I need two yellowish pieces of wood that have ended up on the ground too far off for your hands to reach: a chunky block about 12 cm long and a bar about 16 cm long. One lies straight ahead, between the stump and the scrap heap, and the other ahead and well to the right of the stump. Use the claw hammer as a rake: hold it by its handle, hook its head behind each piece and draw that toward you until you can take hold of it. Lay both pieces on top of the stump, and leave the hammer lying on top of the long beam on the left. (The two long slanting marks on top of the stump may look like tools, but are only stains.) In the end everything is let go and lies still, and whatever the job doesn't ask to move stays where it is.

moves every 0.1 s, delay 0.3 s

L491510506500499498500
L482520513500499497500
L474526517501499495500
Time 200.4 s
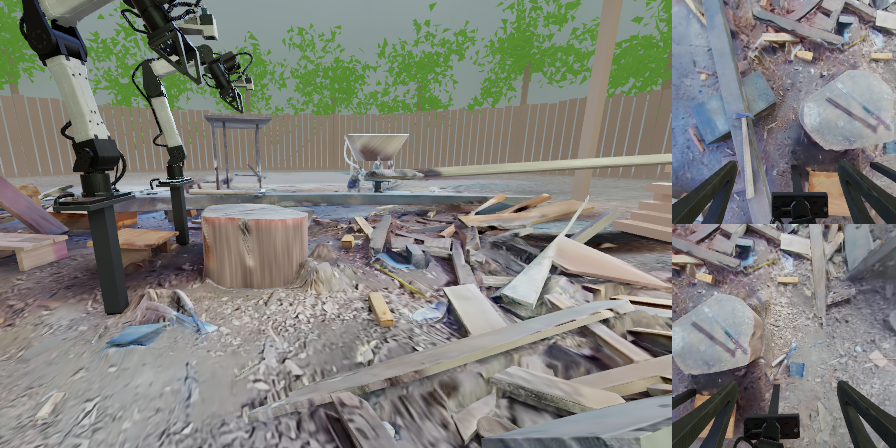C513 R415459450547588503511498401094 L396458607548588507511502401094

L484511510502501492500
L488508508502504489494
L489511511502504489494
L482520515501503490500
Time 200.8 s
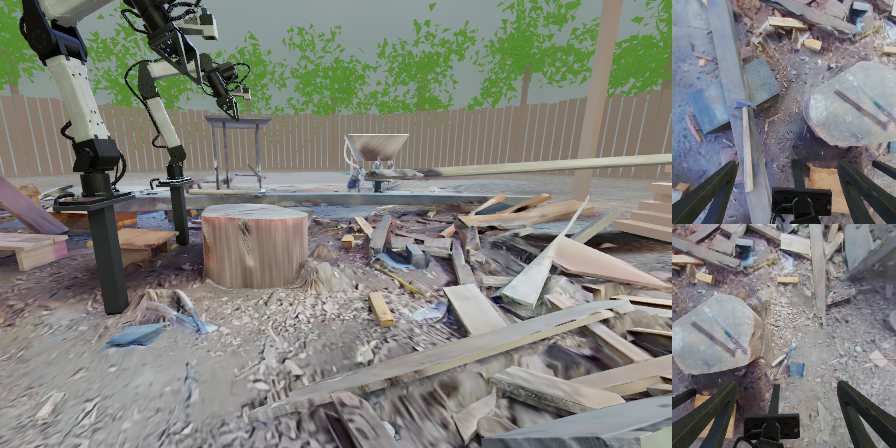C513 R415459450547588503511498401094 L387468613545589509517502401094

L489511509502504491500
L491510508503506490500
L490512510503506489500
L482520514502504490500
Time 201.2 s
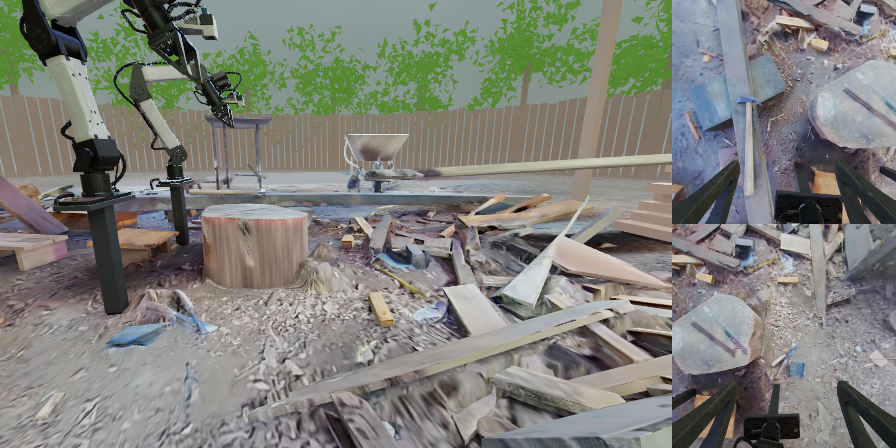C513 R415459450547588503511498401094 L380476618548587510520500402089

L489511508502505491500
L492510507503507490494
L490513508504507489494
L482521512503505489500
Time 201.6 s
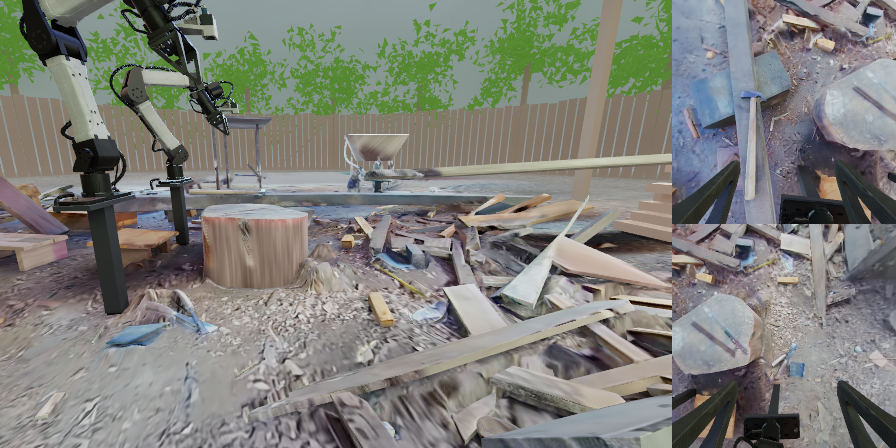C513 R415459450547588503511498401094 L373483623552585512523499403089

L490512507503506491500
L492510507504508490500
L491513509505508490500
L483522513503505490500
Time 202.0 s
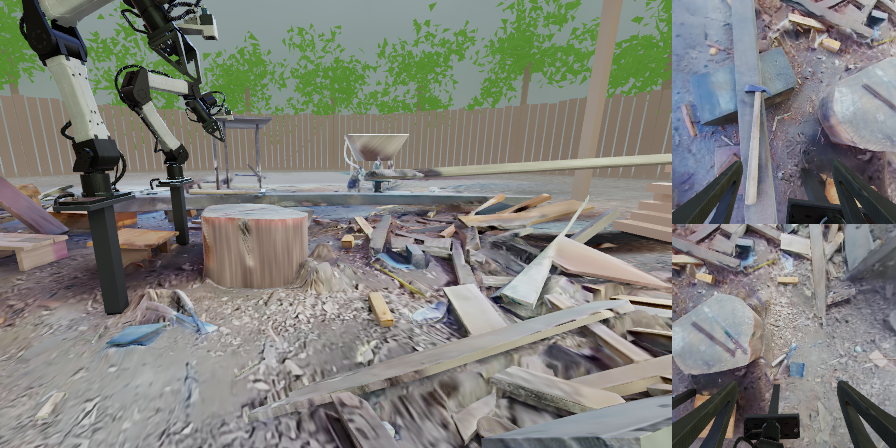C513 R415459450547588503511498401094 L365491627555582513526498403083

L491516507503506492500
L492514508504507491493
L490515510505507490493
L483523514503504490500
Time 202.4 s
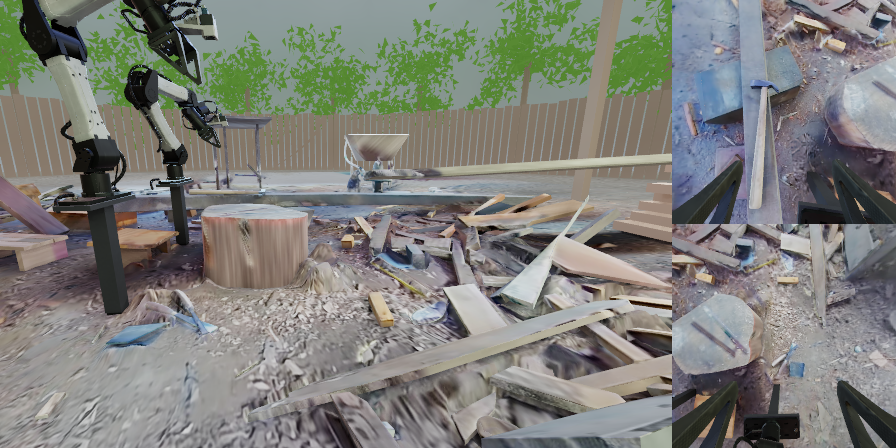C513 R415459450547588503511498401094 L359498632559579514526498404083

L490516509503505491500
L492516508504506491500
L490516510505505490500
L485524513503503490500
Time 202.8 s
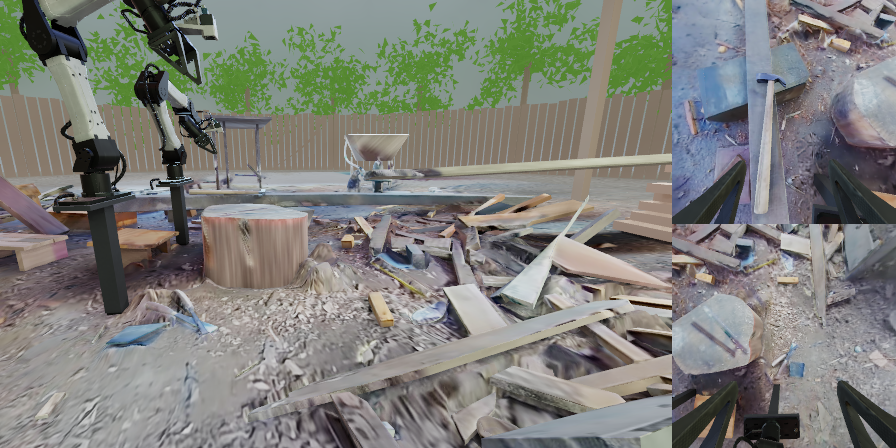C513 R415459450547588503511498401094 L352505636562577514526497404077

L491517508503503491500
L495518507505504492495
L495522507505504492495
L493529507503502491500
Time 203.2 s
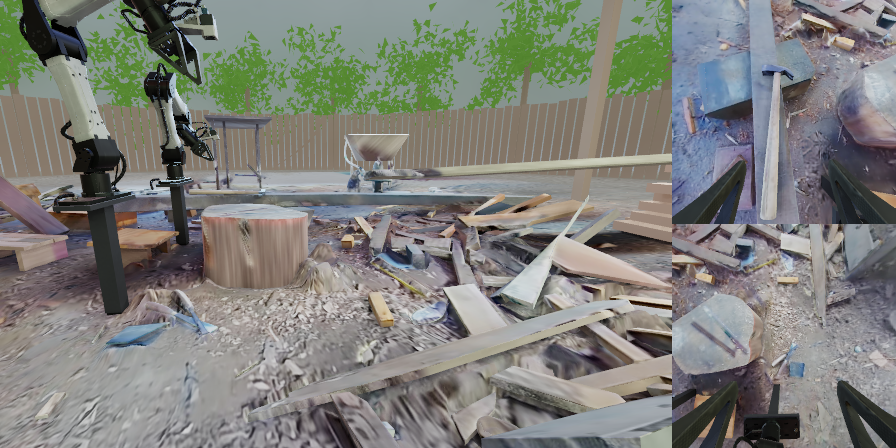C513 R415459450547588503511498401094 L346513640566574515526497403077

L496522505502502492500
L501517504504502494500
L505514502504502494500
L506515499502501494500
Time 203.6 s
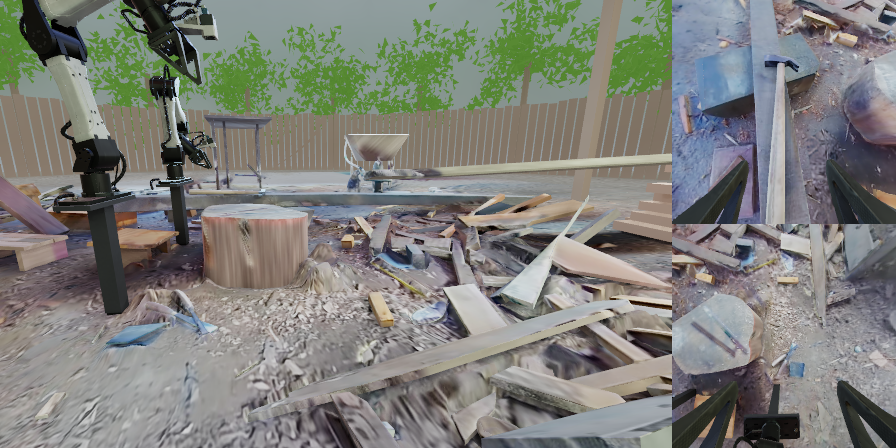C513 R415459450547588503511498401094 L343523642568572515524497403072

L506514498501501494500
L505509499501500494500
L506507498501500494500
L506505497500500494500
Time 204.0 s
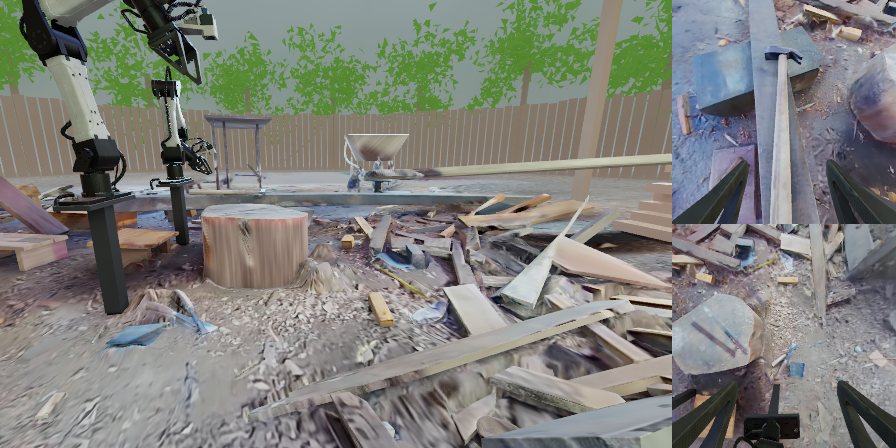C513 R415459450547588503511498401094 L342529643568571516523500403072

L506505496499500494500
L506505496499500494500
L507505495499500493500
L507503494499500493500
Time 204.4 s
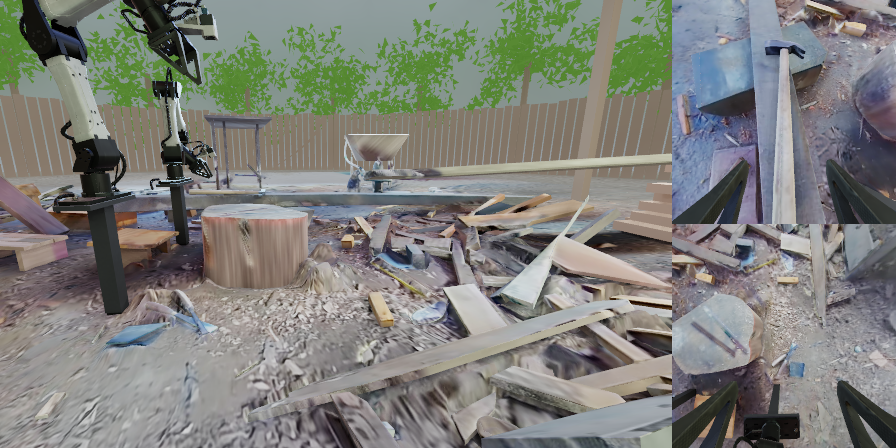C513 R415459450547588503511498401094 L342532644568571517522502403072

L507499494498500493500
L507497494498500494500
L507496494498500494500
L507496494498500494500
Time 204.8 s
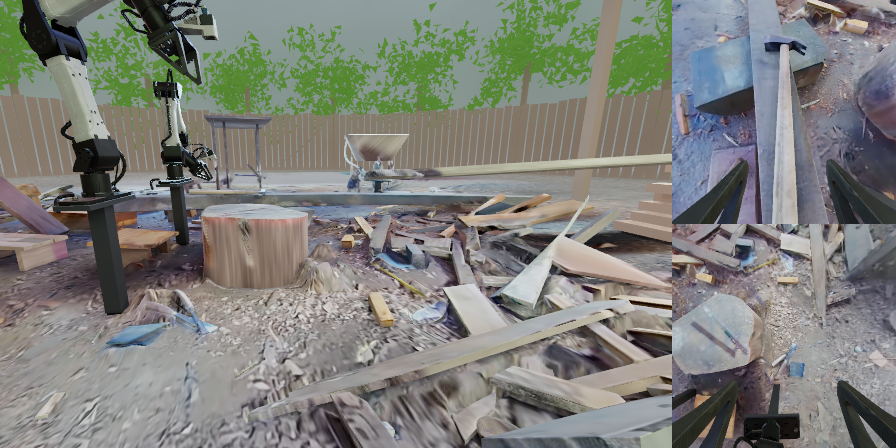C513 R415459450547588503511498401094 L342535644568571517522502403072

L507496494498500493500
L506496493498500494500
L505497494497500495500
L504498494497500497500
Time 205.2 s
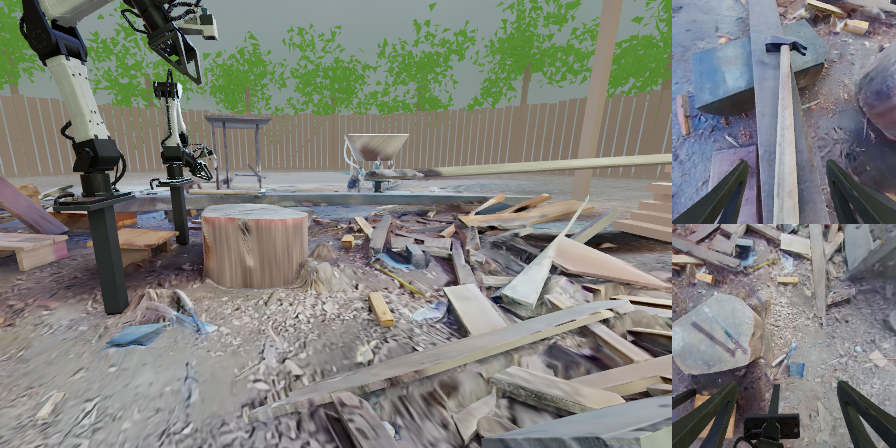C513 R415459450547588503511498401094 L342534645569570518522502403072

L503499495497500498500
L502500495
L501500496
L500500497
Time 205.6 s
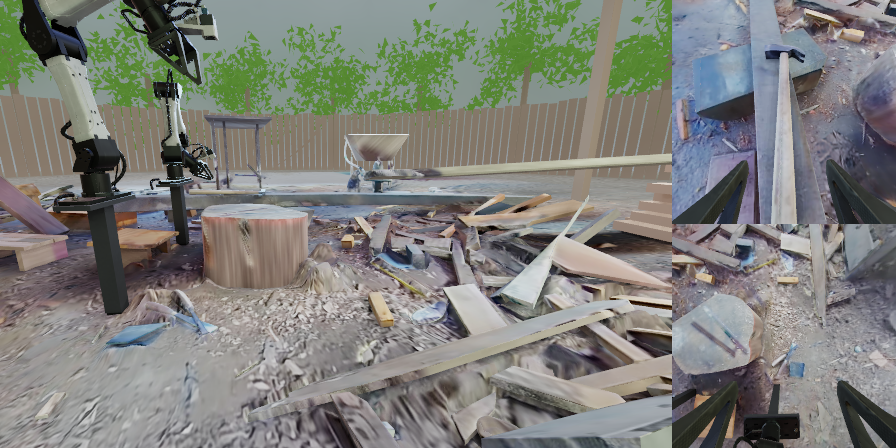C513 R415459450547588503511498401094 L343533644572567518522501403072

hold
hold
hold
hold
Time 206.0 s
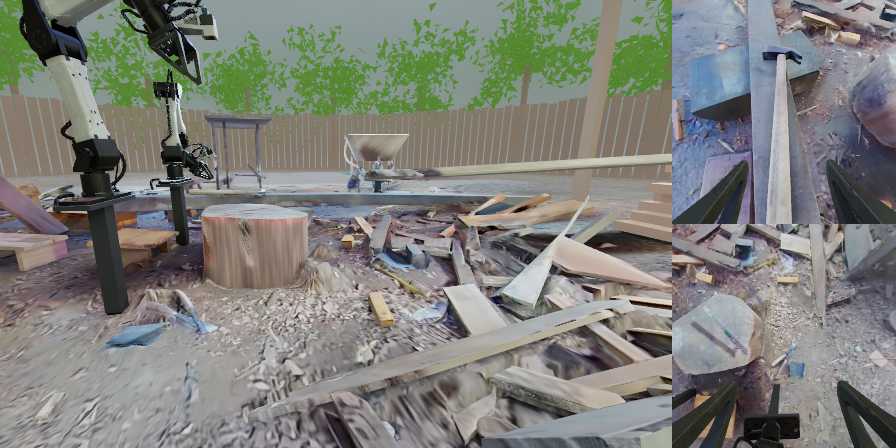C513 R415459450547588503511498401094 L344533643573567516522499403072

hold
L498515505
L496529509
L496529510
L495528513506500503500
L494527516509500503500
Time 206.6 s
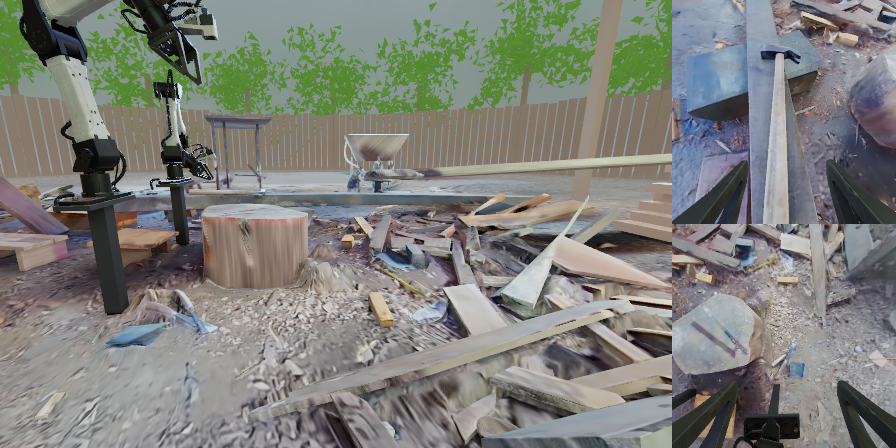C513 R415459450547588503511498401094 L344537642574566513522494403072

L495527514508500503500
L495525513507500503500
L496516513508500503481
L496511513508501503481
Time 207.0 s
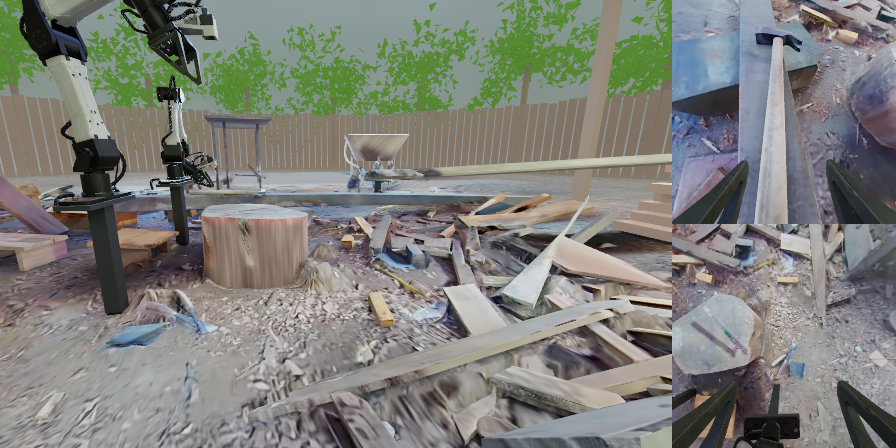C513 R415459450547588503511498401094 L344546642574566512522492403072

L496506511507501503460
L497504509506500503460
L497503508505500502460
L498503507504500502473
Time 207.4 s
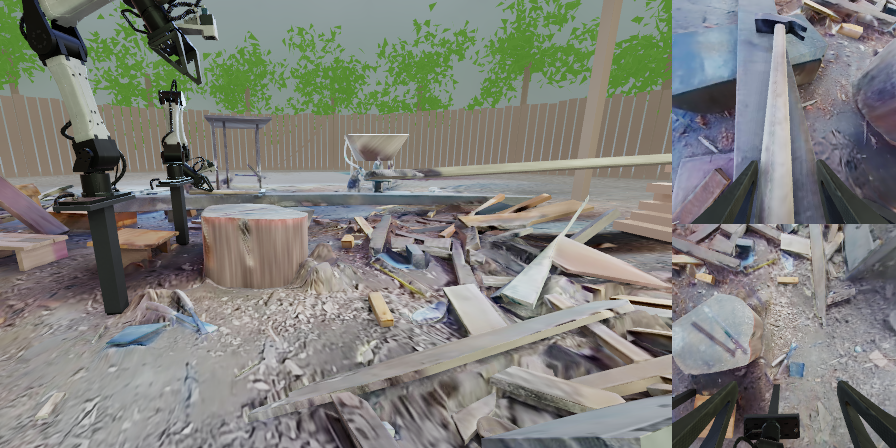C513 R415459450547588503511498401094 L344549643573567513522495403040

L497503507504500502473
L497503507504500502473
L498478507504500502490
L498454506503500502490
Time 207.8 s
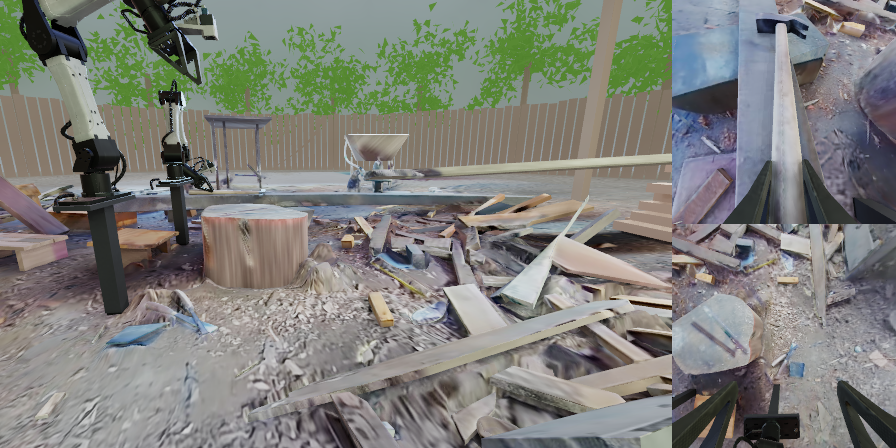C513 R415459450547588503511498401094 L343549643573567514522495403027

L498431506504500502490
L501416504
L506434501498500494490
L509457497496500492490
L511475494495499490490
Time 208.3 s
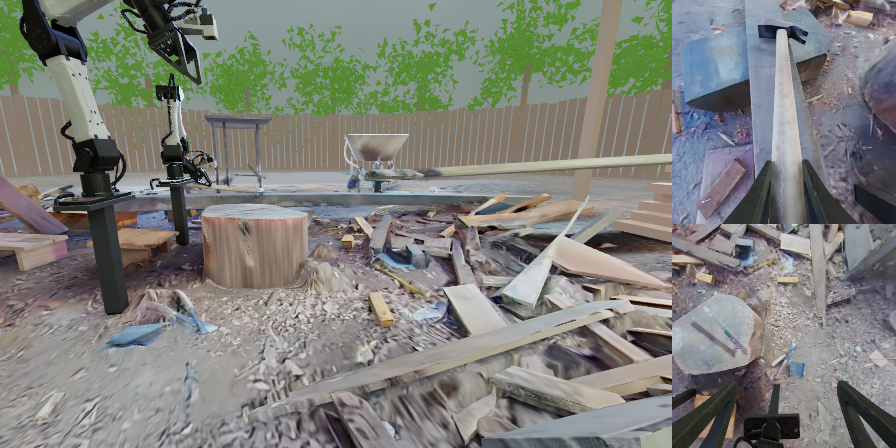C513 R415459450547588503511498401094 L340537646567572518521504402028

L512479494496499490490
L511479497498499490490
L511479499499500491490
L510479501500500491490
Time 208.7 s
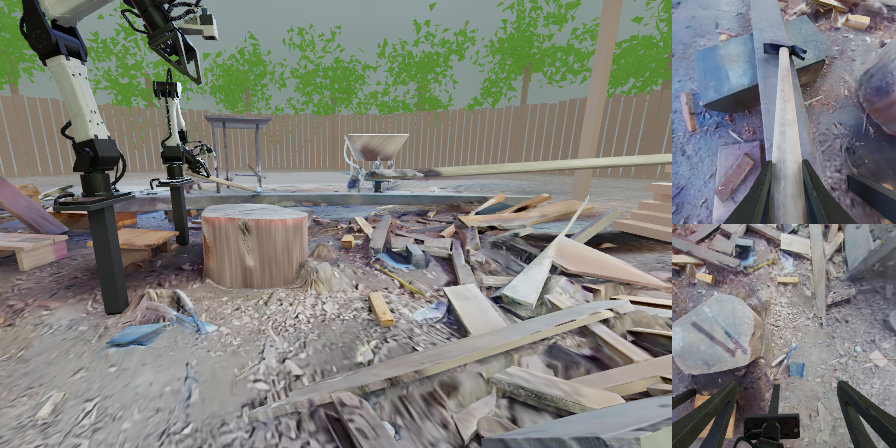C513 R415459450547588503511498401094 L340531646566573516522502402027

L509480504502499491490
L509483505503499492490
L509487504503499492490
L508490503502499493490
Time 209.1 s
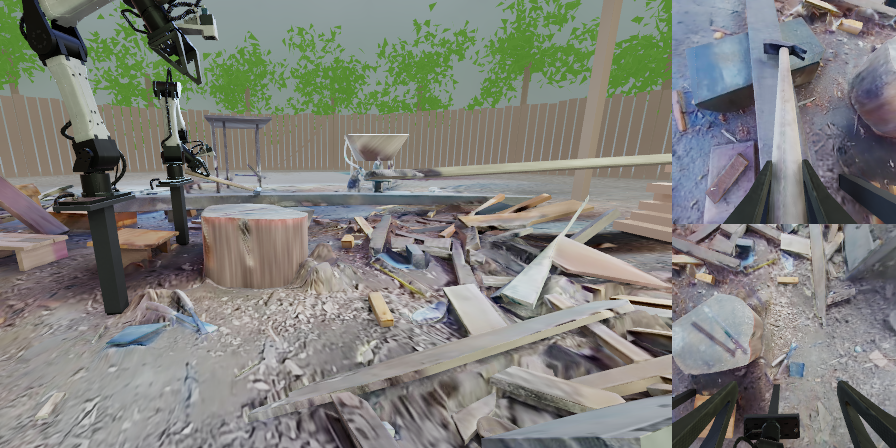C513 R415459450547588503511498401094 L340530644567573513522498402027

L506493503501499494490
L504495503501500496490
L502497503
L501499502
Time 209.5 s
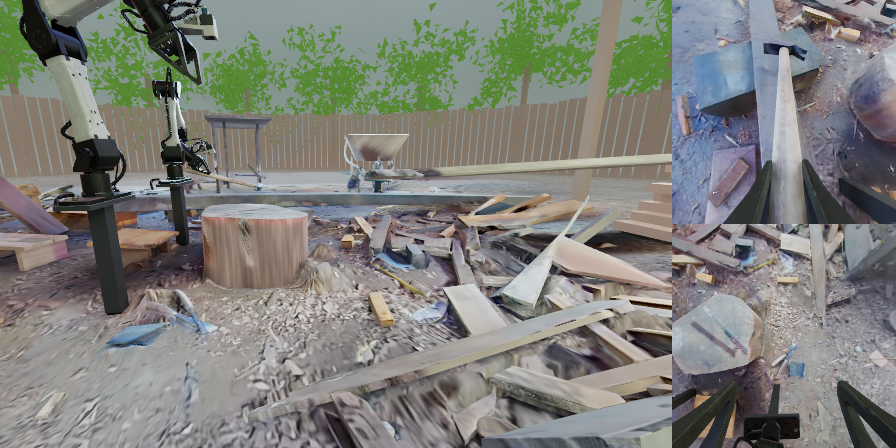C513 R415459450547588503511498401094 L342527645570570515522499402027

hold
hold
hold
hold
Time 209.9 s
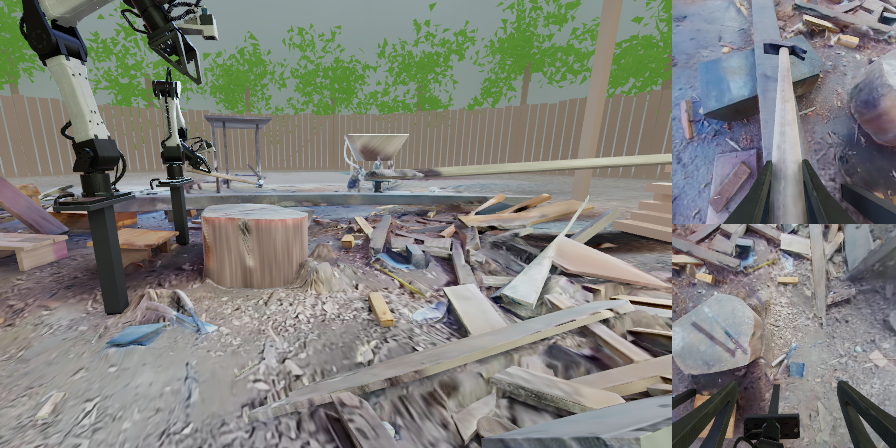C513 R415459450547588503511498401094 L342526646572568516522499403027

L500502499
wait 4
L501516501501498497490
L502531502501497495490
L503538503502497494490
L502543503504497496490
L499543506506497498490
L499539507507497499490
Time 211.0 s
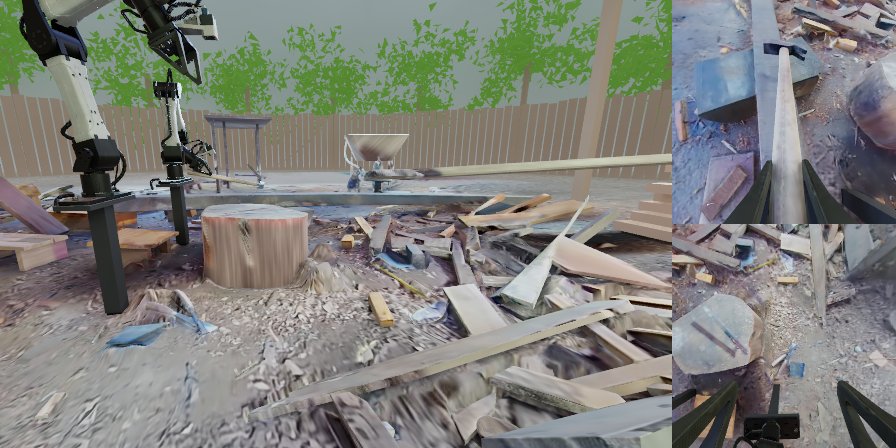C513 R415459450547588503511498401094 L344532645575565514523495403027

L498535507506498500490
L497533505506499503490
L495527503505499505517
L493521501504499507517
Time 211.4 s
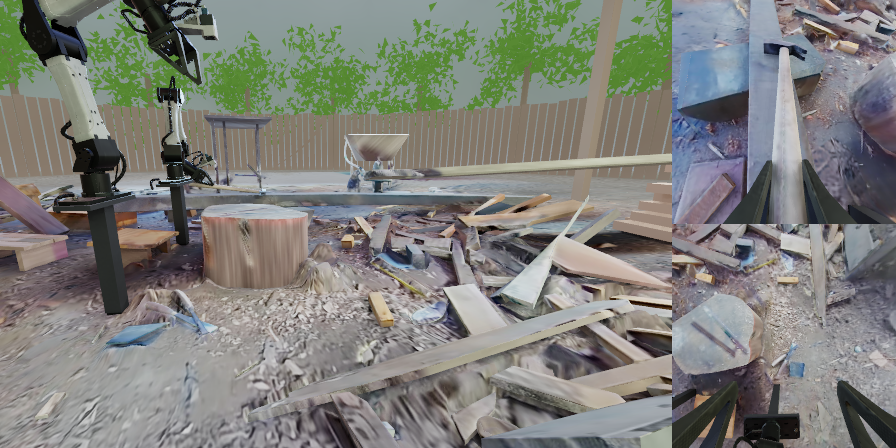C513 R415459450547588503511498401094 L345543645579560516524494403027

L492516500503500509516
L490520494499500512500
L489523491497500514500
L488525491497500515500
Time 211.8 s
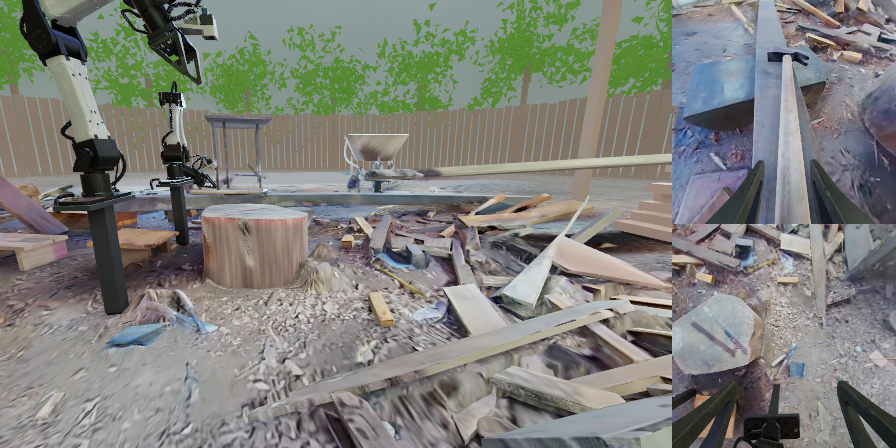C513 R415459450547588503511498401094 L346544648583552521526499403043

L488527490496500515500
L488529492495500514500
L488527494495501513460
L489523494496501513460
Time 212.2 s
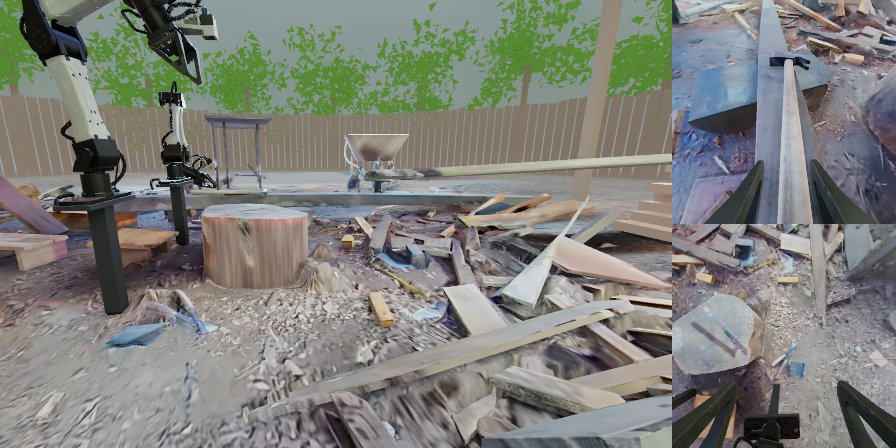C513 R415459450547588503511498401094 L347545648582552522526501403043

L488519495496501513477
L487520497497501514500
L487520497497501514500
L487520497497501514500
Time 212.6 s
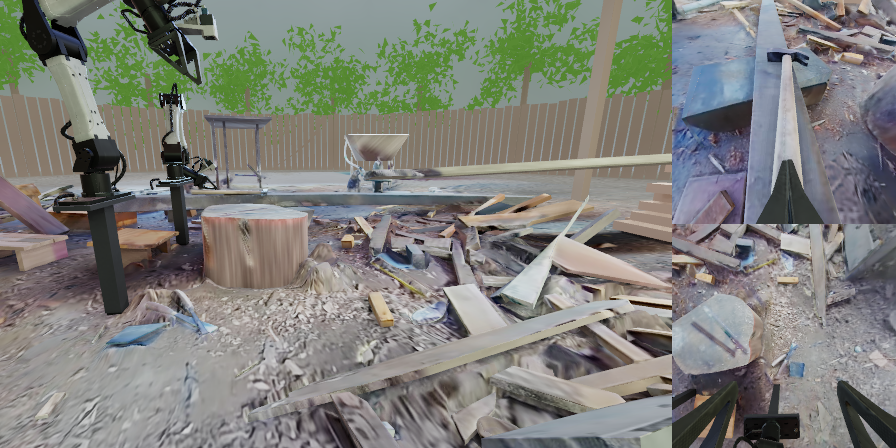C513 R415459450547588503511498401094 L347547647583552522526499404000

L487495497497501514500
L487471497497501514500
L488448496497501513500
L493432493495501508500
L497454488490501505500
L499479483487500503500
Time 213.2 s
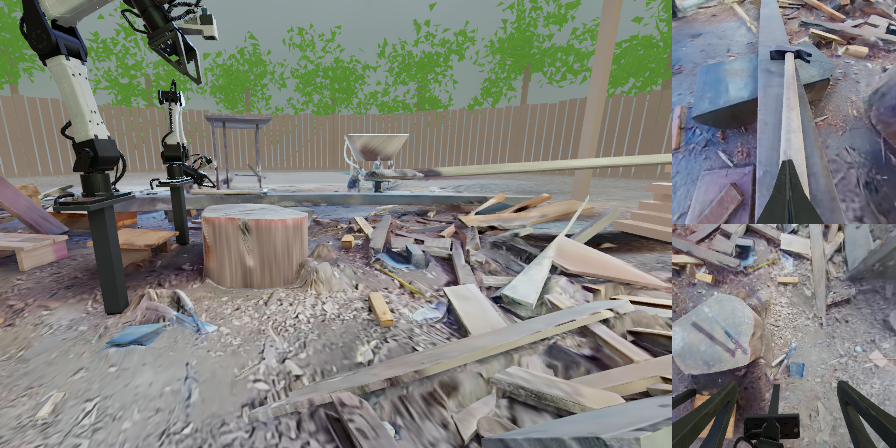C513 R415459450547588503511498401094 L344539649578557525526507404000

L501498479486500503500
L500502483489501503500
L499502487491501504500
L498502489493501504500
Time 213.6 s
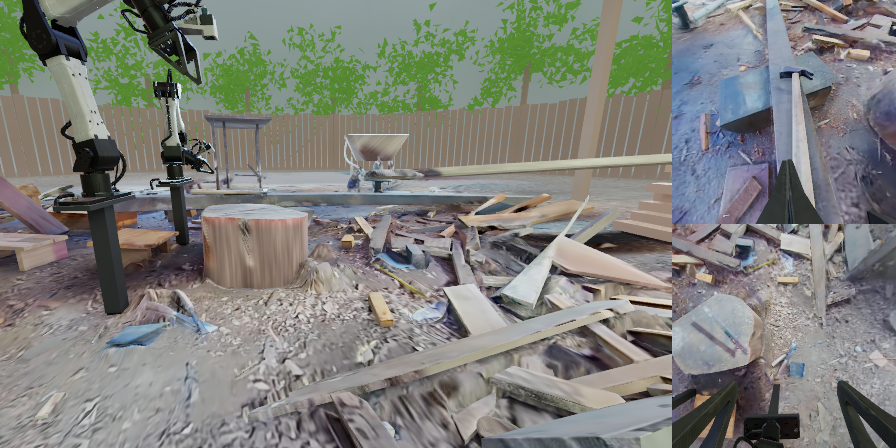C513 R415459450547588503511498401094 L344527650578558525526506404000

L498501491495501504500
L498499495497501503500
L499498498
L499498501
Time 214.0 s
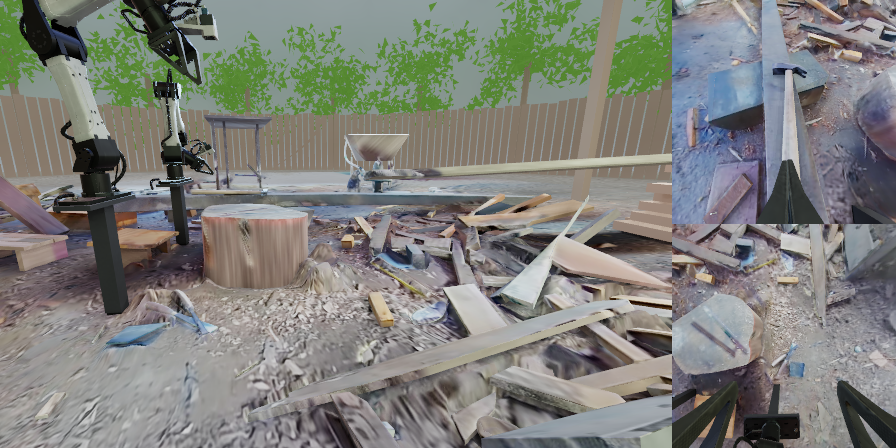C513 R415459450547588503511498401094 L344528647577561521526500403000

L500498502
L500498502
hold
hold
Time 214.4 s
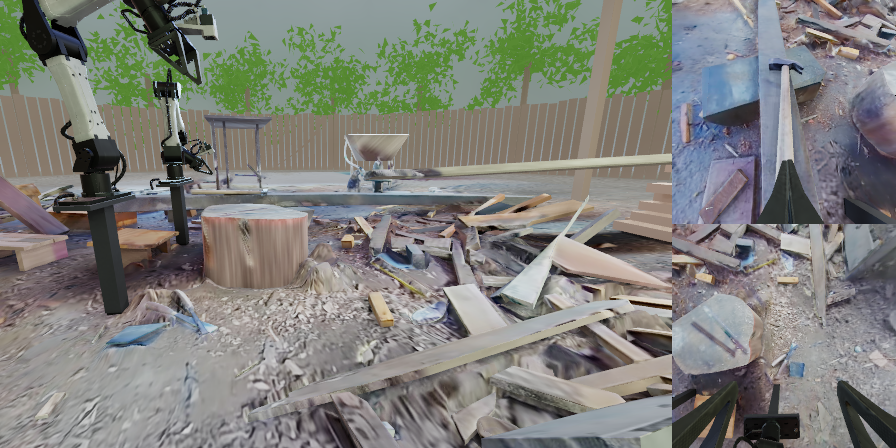C513 R415459450547588503511498401094 L343528646576562519526498403000

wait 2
L502510501500500501540
L503521501500500503540
L503533501500500504540
L505544499498500505523
L505547497497500505516
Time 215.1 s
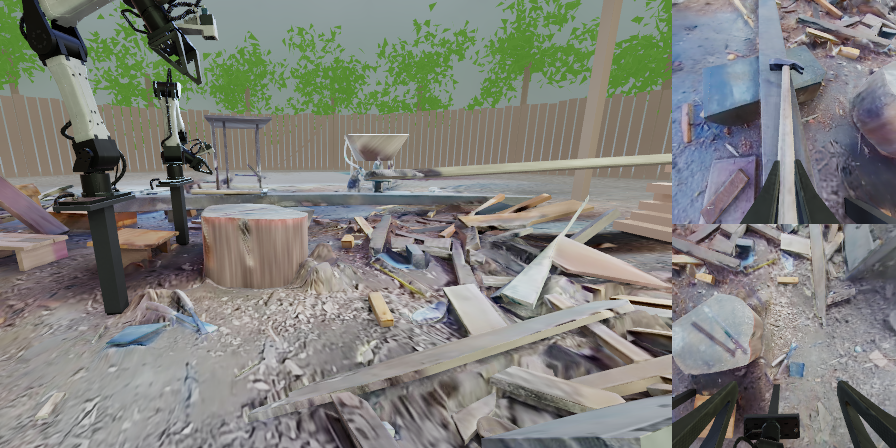C513 R415459450547588503511498401094 L343528647575563520526500403039

L503542500499499504505
L501533502500499504500
L500529501
L501526499
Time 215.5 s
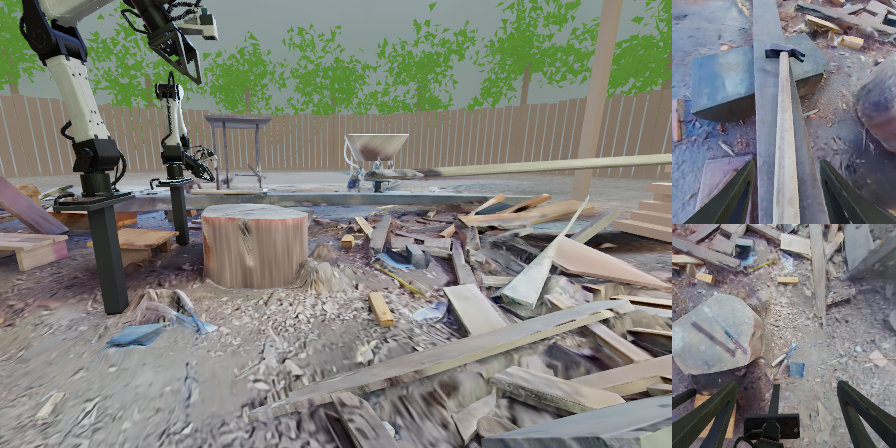C513 R415459450547588503511498401094 L345538646573566517524498403061

L502525496
L503523495
L503518495
L503517494
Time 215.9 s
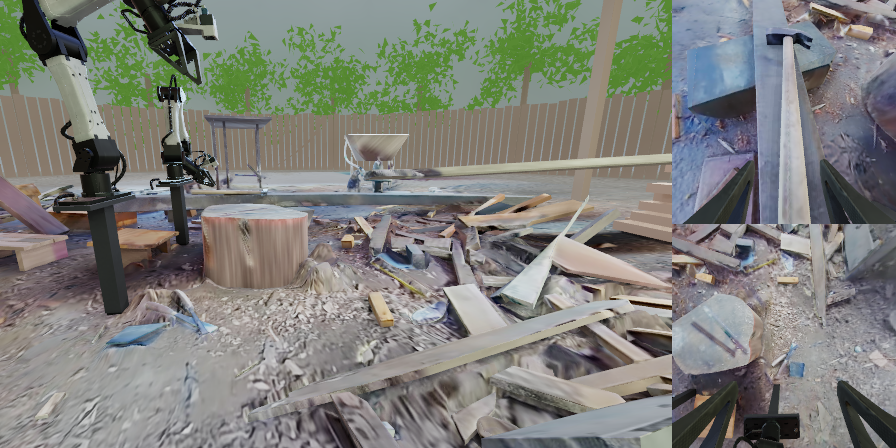C513 R415459450547588503511498401094 L344544648572567518524500403061

L503517493
L503519492
L503517492
L503515492498499500491
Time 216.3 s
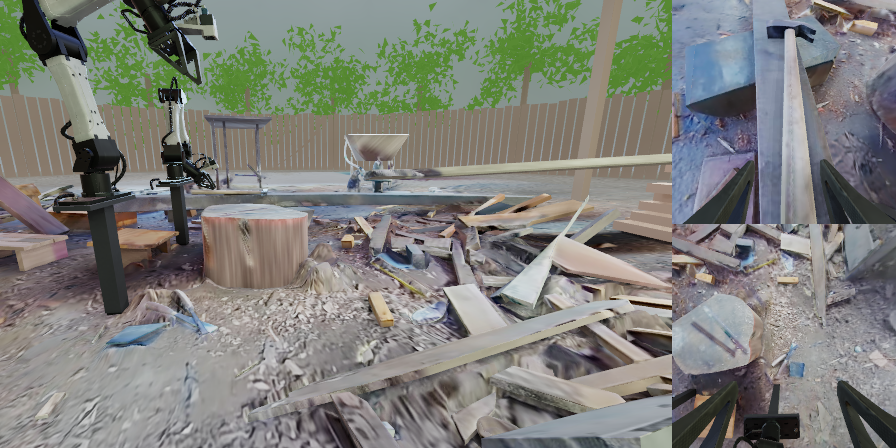C513 R415459450547588503511498401094 L344547649571567519524501403061

L503513492498499500491
L504512491498499500460
L504512491497499499460
L503511492498499500463
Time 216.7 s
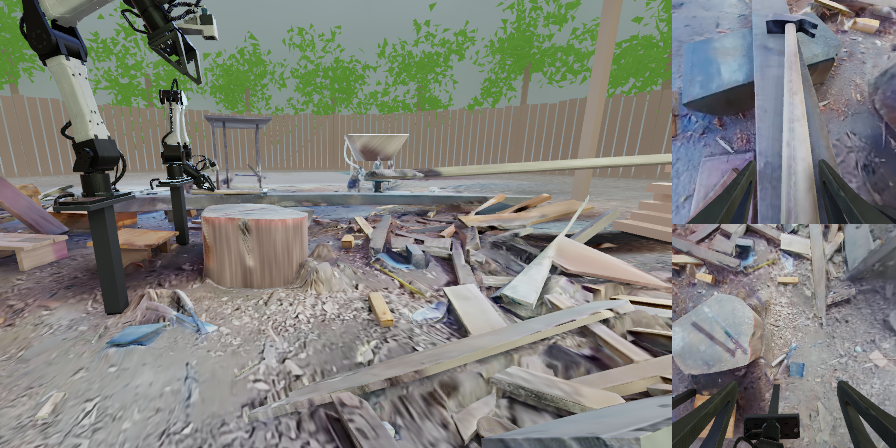C513 R415459450547588503511498401094 L344549649571567519524502403053

L503510494498499500474
L503510494498500500474
L503510494498500500474
L503510494
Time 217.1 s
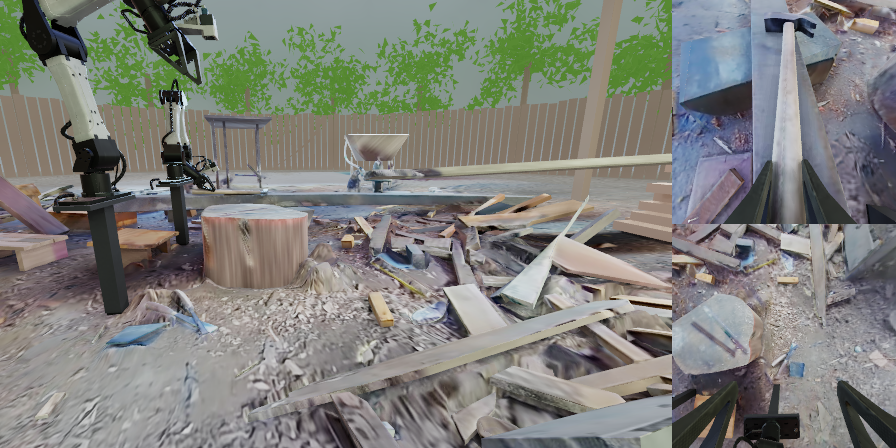C513 R415459450547588503511498401094 L344549648572567519525501403027

L503510494
L503510494
L503510494
L503510494
L503510494
L503510494
L503510494
L503510494
L503510494
L503510494
L503510494
L503510494
L503486494
L502461494
L503439494
L506424495498499497490
L509445494497499493490
L511470492495500492490
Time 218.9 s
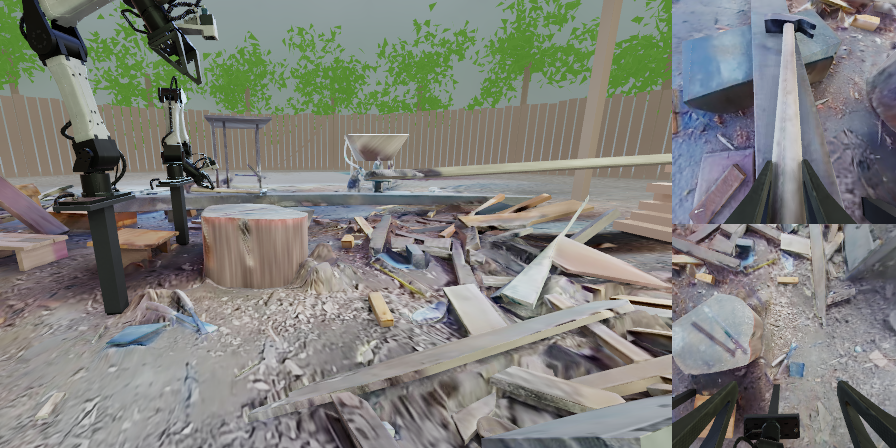C513 R415459450547588503511498401094 L343541648568571519525503403027

L512489491494500491490
L511494493495500491490
L511494493495500491490
L511494493495500491490
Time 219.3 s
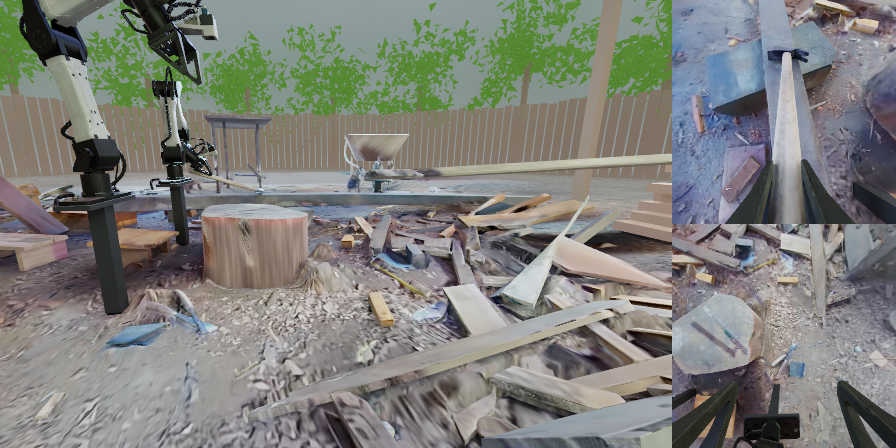C513 R415459450547588503511498401094 L342529648566572521525506403026

L510494494496500492490
L509495498498500492490
L508494501500500493490
L507494504502499494490
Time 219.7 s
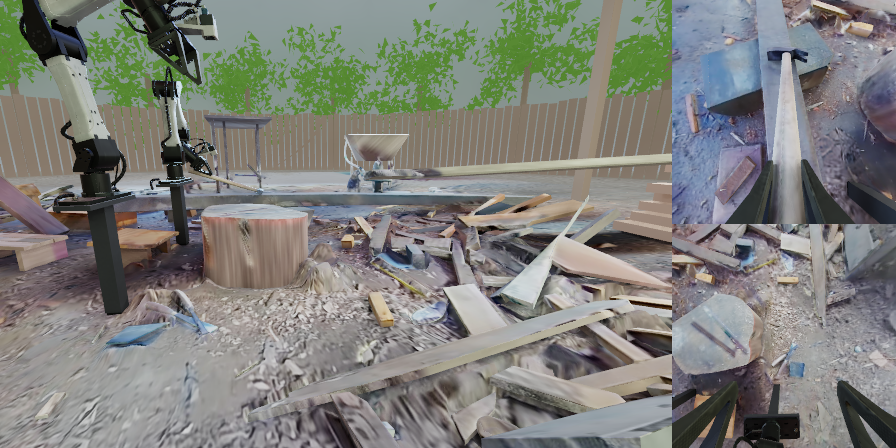C513 R415459450547588503511498401094 L343529646567572518525501403025

L505493505503499495490
L505493506503499496490
L504494505504500496490
L503495505504500497490
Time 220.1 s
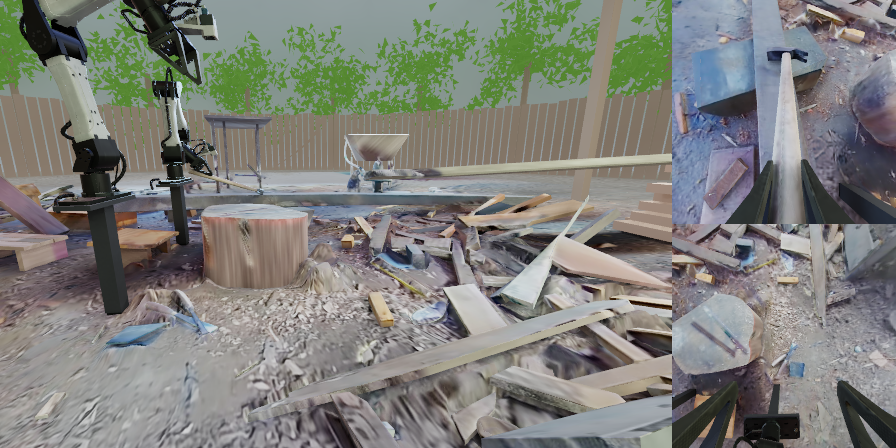C513 R415459450547588503511498401094 L344529645569571516525497403025

L501496505504500498490
L500498504503500500490
L499499504
L499499504
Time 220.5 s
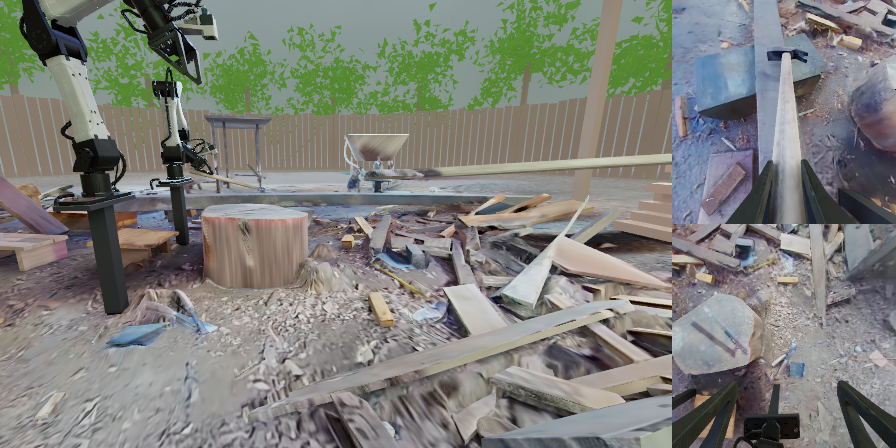C513 R415459450547588503511498401094 L345528646571568516525497403025

L499499503
L499499502
hold
hold
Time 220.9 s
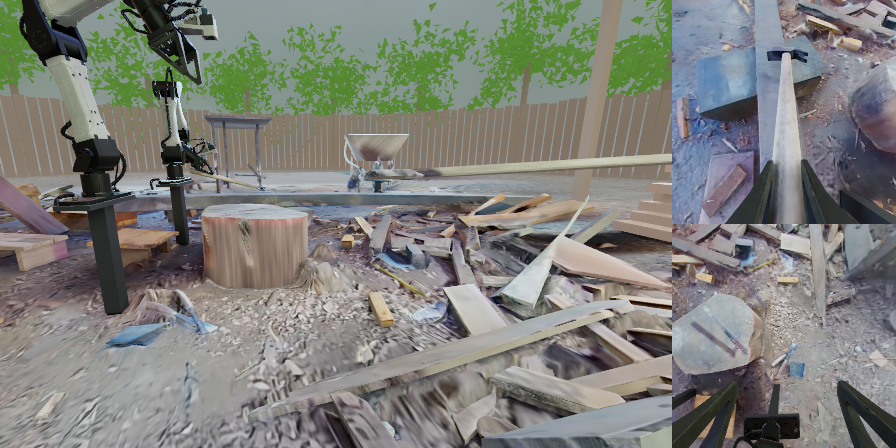C513 R415459450547588503511498401094 L345528646571568517525498403025

hold
hold
hold
hold
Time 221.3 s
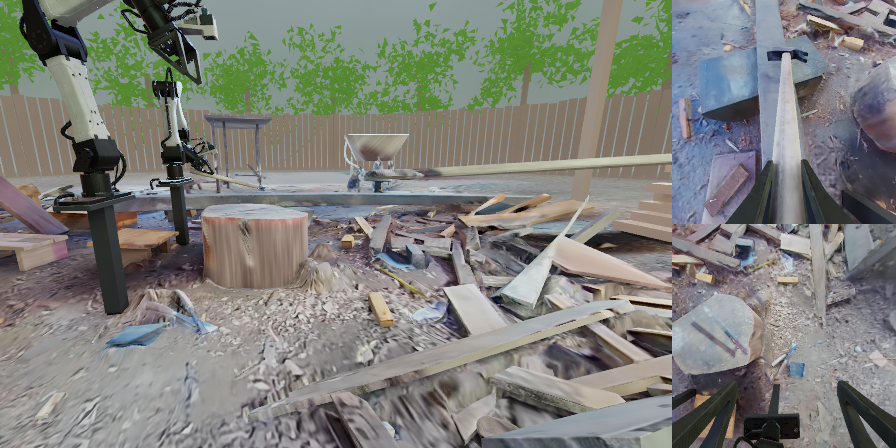C513 R415459450547588503511498401094 L345528647571568518525499403025

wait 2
L512506506501499498490
L525511512501498495490
L528513513501497494490
L531515515500495492490
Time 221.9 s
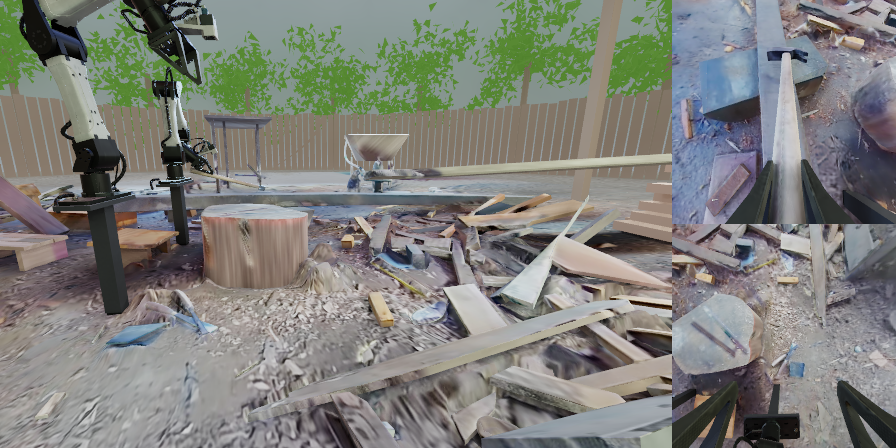C513 R415459450547588503511498401094 L345528647571568518525500403025

L532516521501494491490
L527514523502494492490
L530513526504493492490
L532511530506493491490
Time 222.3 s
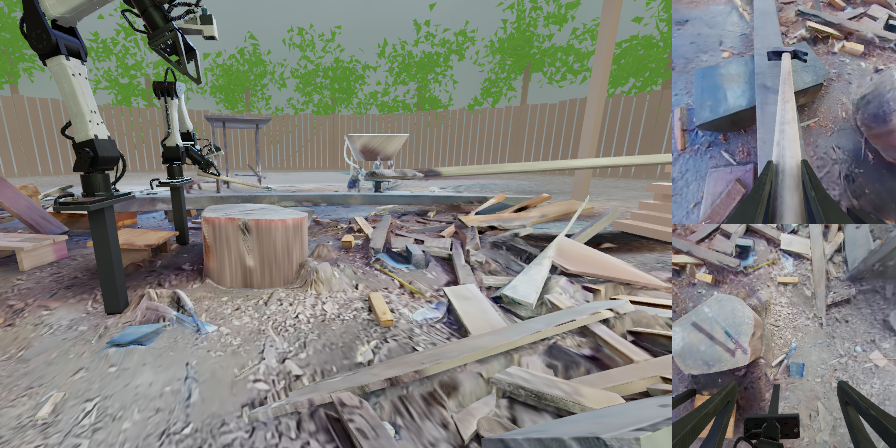C513 R415459450547588503511498401094 L355532649574565518525498403025

L528509530507494492490
L529511532508493492490
L527511534510493492490
L523509532512494494490
